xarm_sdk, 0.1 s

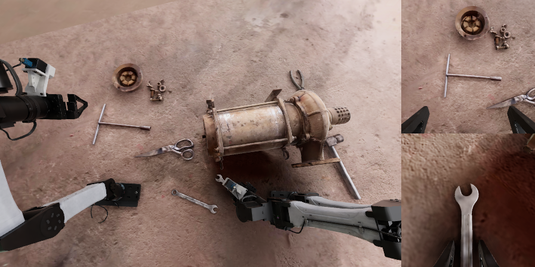R 39 -117 14, 32 51 -80, 83 -55 -2, 31. L 277 427 313, 48 0 -88, 0 -100 0, 95. Camera 82 3 774, 25 3 -97, 5 -100 -2
right.set_servo_cartesian([38.9, -117.4, 14.2, -178.8, -37.1, 55.6])
right.set_gripper_position(278)
left.set_servo_cartesian([276.8, 427.1, 312.8, -179.8, -28.6, 0.0])
left.set_gripper_position(850)

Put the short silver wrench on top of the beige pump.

right.set_servo_cartesian([38.8, -117.4, 26.9, -179.1, -36.8, 55.8])
right.set_gripper_position(0)
